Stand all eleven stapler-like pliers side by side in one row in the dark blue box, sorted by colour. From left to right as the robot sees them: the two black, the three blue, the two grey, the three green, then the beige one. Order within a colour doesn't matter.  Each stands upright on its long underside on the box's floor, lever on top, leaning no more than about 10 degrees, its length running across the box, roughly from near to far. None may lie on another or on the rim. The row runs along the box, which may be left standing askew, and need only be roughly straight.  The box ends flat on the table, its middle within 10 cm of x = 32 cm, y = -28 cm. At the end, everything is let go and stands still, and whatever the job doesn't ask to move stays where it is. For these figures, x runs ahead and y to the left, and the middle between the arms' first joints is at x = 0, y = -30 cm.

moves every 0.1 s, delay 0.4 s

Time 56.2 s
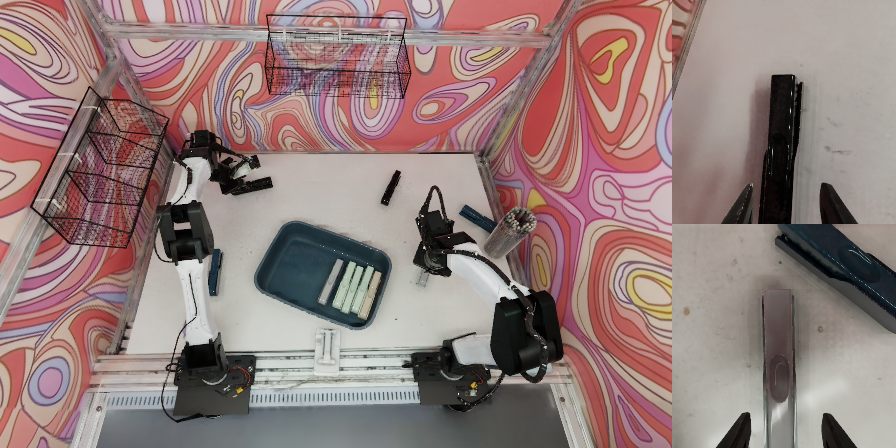C558 R577731358517594530591496459042 L433732429541583537534524409043

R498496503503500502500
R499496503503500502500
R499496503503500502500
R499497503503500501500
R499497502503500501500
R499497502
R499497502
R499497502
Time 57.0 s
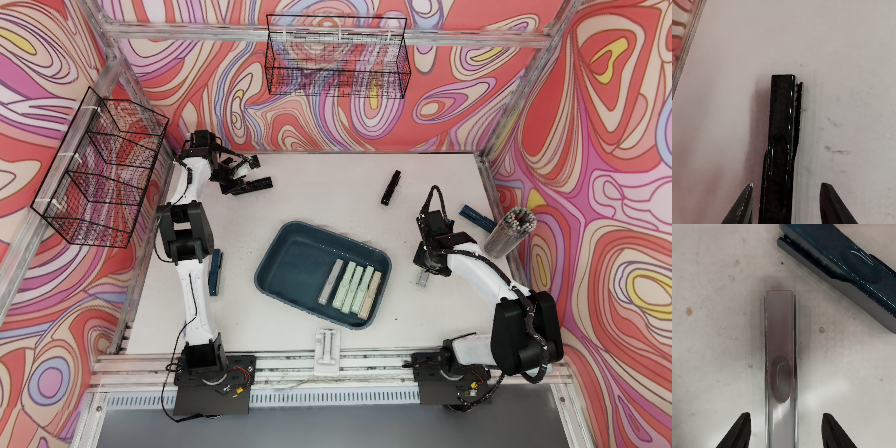C558 R576731358516594530591497459042 L433732429541583537534524409043

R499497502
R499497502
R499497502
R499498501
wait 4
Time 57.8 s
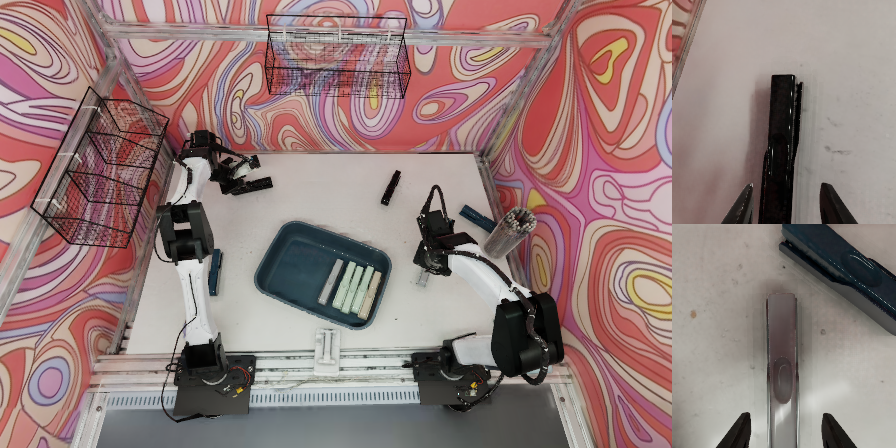C558 R576730358516593532591498459042 L433732429541583537534524409043

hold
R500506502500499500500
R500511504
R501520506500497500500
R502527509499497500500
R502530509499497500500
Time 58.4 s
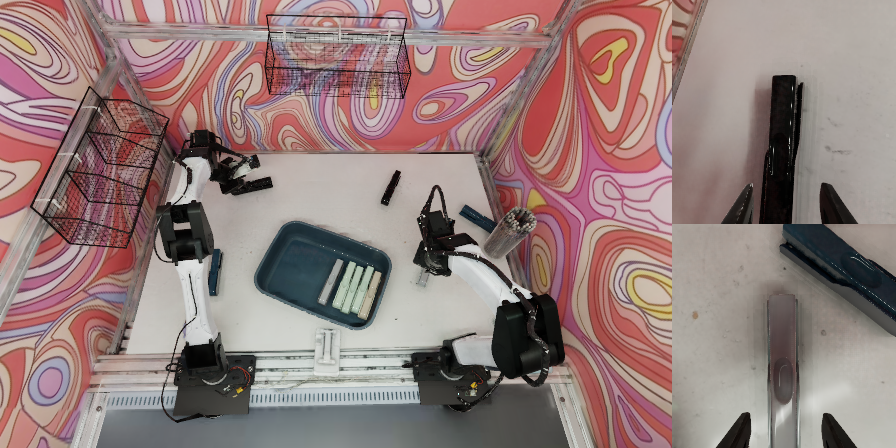C558 R576730358516593532591499459042 L433732429541583537534524409043

R500527509
R499522509
R499519509
R500513507
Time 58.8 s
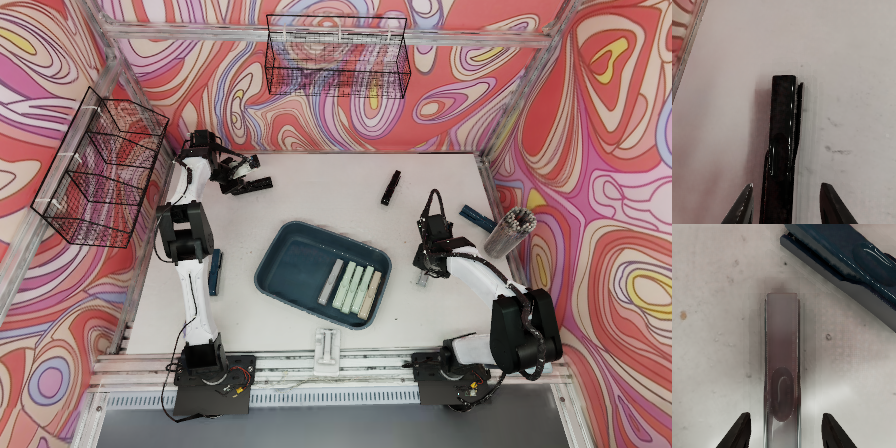C558 R577736359515593532592499460042 L433732429541583537534524409043

R500508505
R500504504500499500467
R500504502499500500467
R501504500499500500483
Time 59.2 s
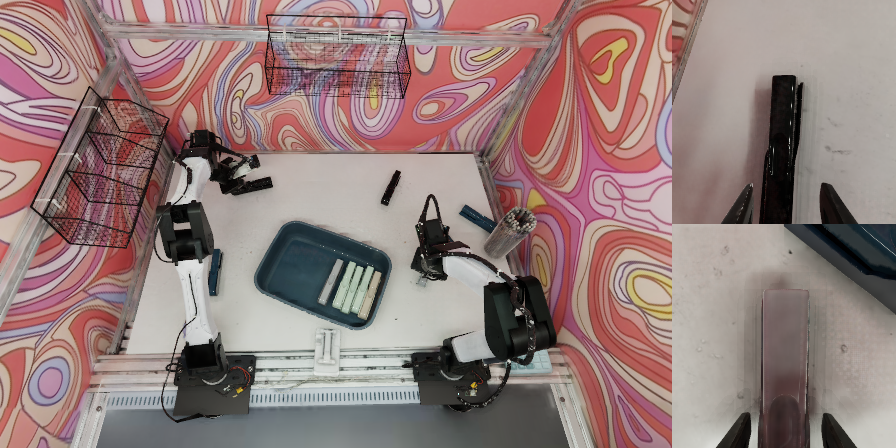C558 R577743360515593532592499462042 L433732429541583537534524409043

R501504500498500500485
R501504500499500500485
R501504500499500500485
R501504500
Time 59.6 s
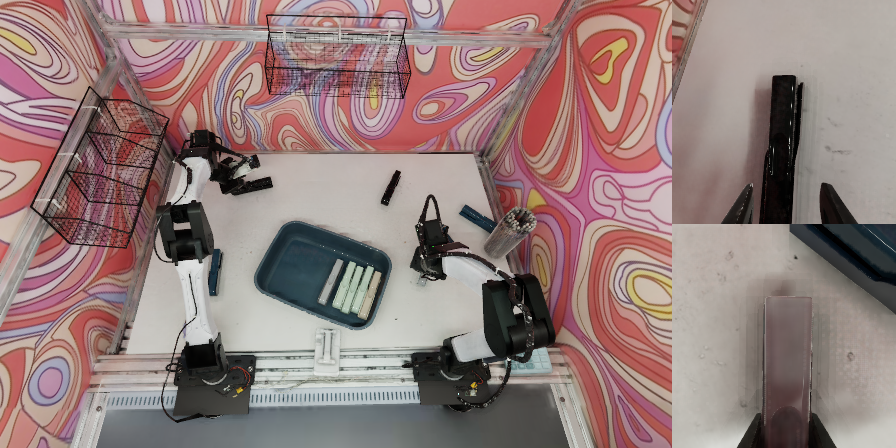C558 R577743361514593534592500462025 L433732429541583537534524409043

R501504500
R501494500
R500485500
R493465499
R485445499
R475430499
R469429493
R463442484496502498490
R458454479494504496490
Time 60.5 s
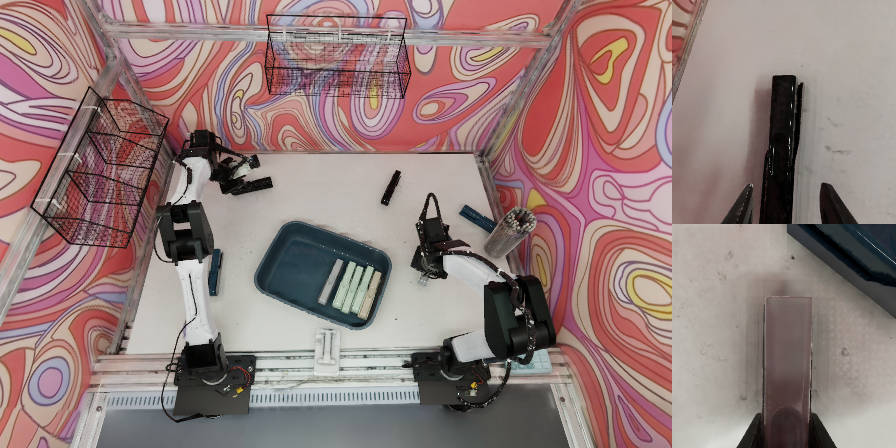C558 R576739361514593533593500462025 L433732429541583537534524409043

R459473478494505495490
R464489481494506495490
R470497484495507495490
R481496490497507495490
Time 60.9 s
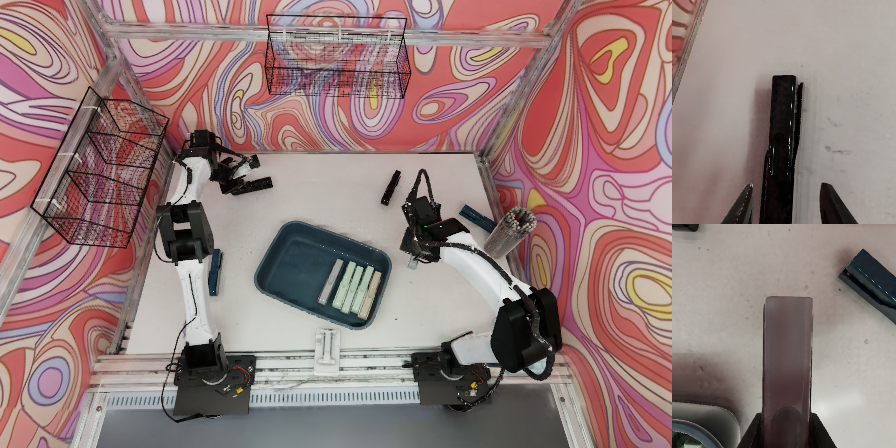C558 R562717364509592538594505467025 L433732429541583537534524409043

R477493494500507496490
R473493495501506497490
R465494494501505497490
R474495495501504497490
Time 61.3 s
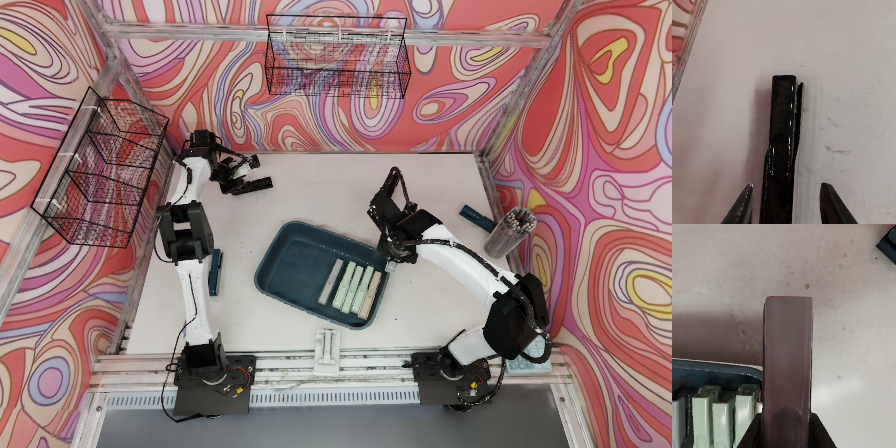C558 R547714358510594533595501467025 L433732429541583537534524409043

R475498495501505497490
R473500495502505496490
R465501495502504496490
R472501496502503496490
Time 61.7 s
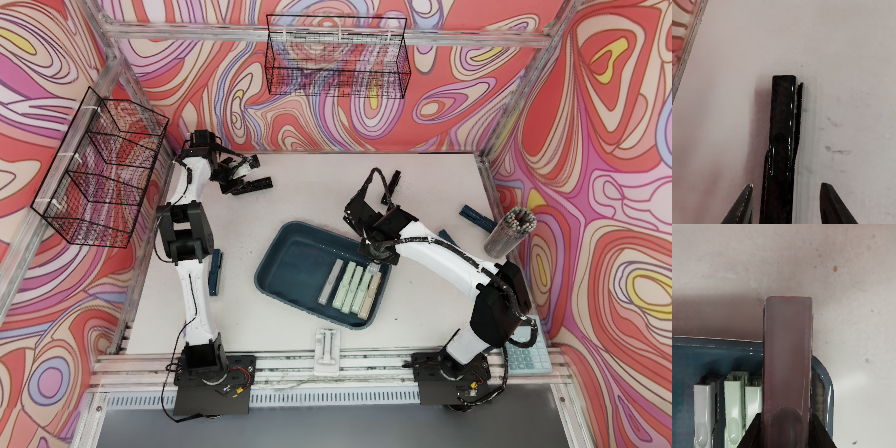C558 R535713357511594532594501466025 L433732429541583537534524409043

R475503497502504496490
R475505497502504496490
R468508497502503496490
R475507495501502496490
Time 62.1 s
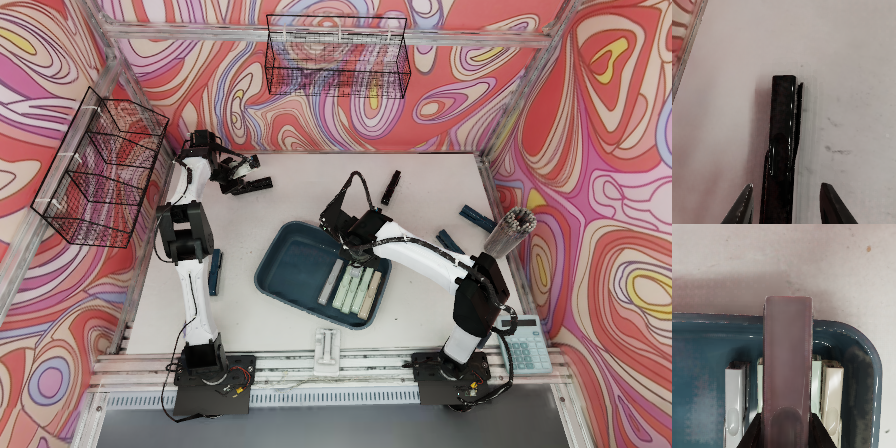C558 R523715355511594532594501466025 L433732429541583537534524409043

R478508496502503497490
R482507497502503497490
R480508498502503497490
R482508497502502496490
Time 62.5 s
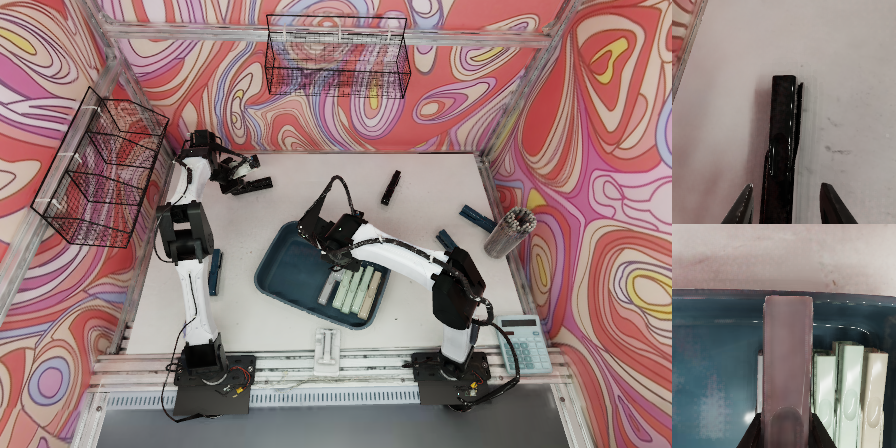C558 R512718354511594532594501465025 L433732429541583537534524409043

R486507498502502496490
R493503499502502496490
R495501500502502496490
R496500499502502496490
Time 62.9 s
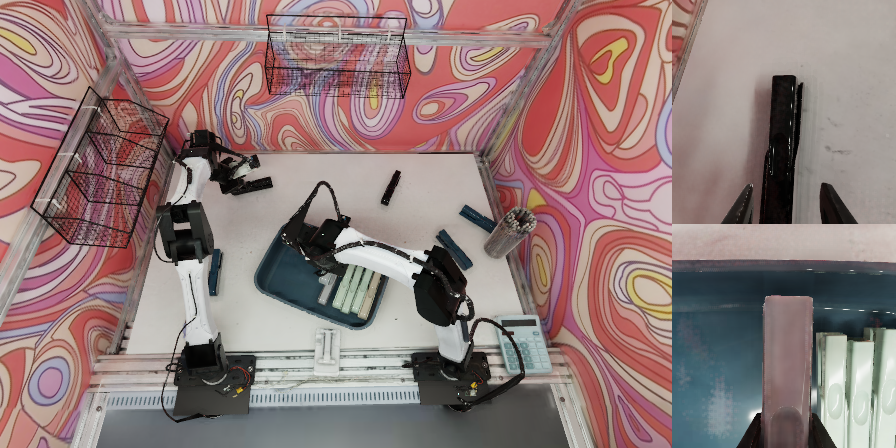C558 R504722353511594532593502464025 L433732429541583537534524409043

R496501499502501496490
R497502498502501495490
R497503498502501495490
R496502498502501495490
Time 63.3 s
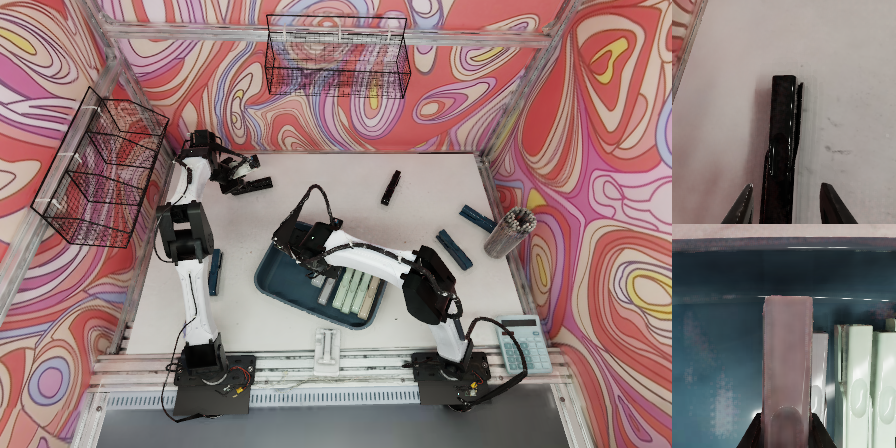C558 R500725352511594532593502463025 L433732429541583537534524409043

R499501498502501495490
R502499499502501495490
R504498500502501495490
R505497500502501495490
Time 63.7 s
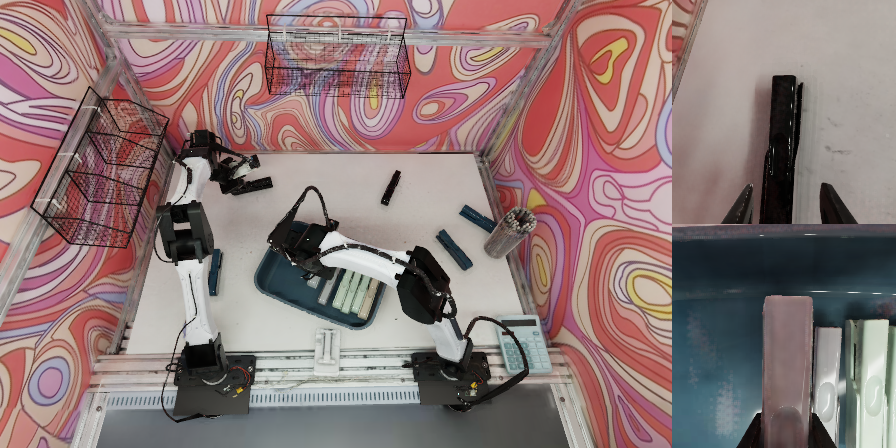C558 R497726352511594532593502463025 L433732429541583537534524409043

R505498500502501495490
R505498500502501495490
R505498500502501495490
R505498500502501495490
R505498500502501495490
R505498500502501495490
R504499500501501496490
R504499499501500497490
R503500499
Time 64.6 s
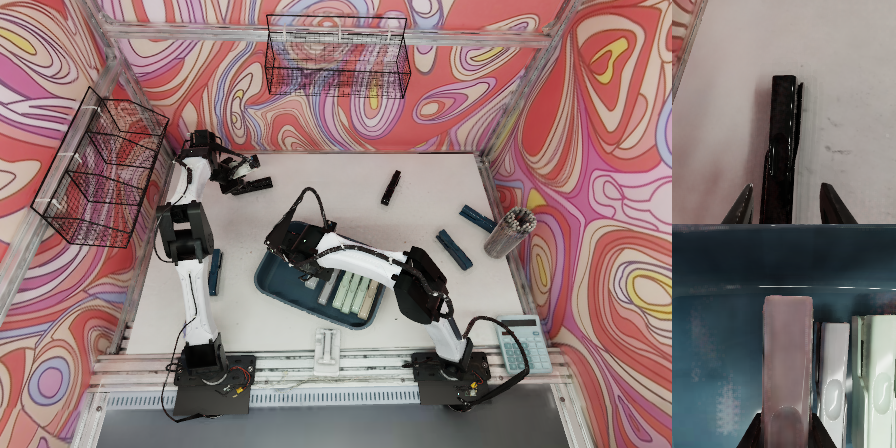C558 R496726352511594532593502463025 L433732429541583537534524409043

R502500499
hold
hold
hold
